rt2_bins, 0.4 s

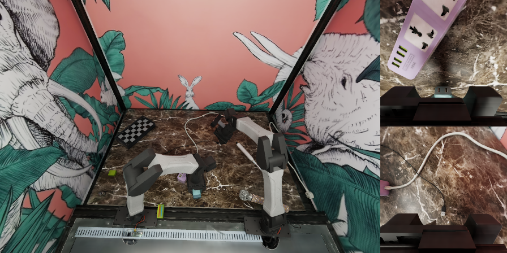R 446 -131 47, 20 37 -91, 87 -49 0, 38. L 125 25 21, -1 -1 -100, 20 -98 1, 38. Camera -134 48 852, 65 4 -76, 7 -100 1

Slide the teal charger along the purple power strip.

0 128 128 130 128 127 128 127 146 111 137 130 128 218 255
